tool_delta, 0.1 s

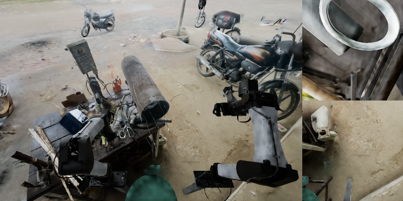R 389 548 395, -3 90 44, 100 2 3, 95. L -281 790 348, 1 100 -1, 68 -1 -74, 4. Camera 850, -1 75 66, 100 2 0

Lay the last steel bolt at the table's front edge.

R500500500 L494509506501499529496
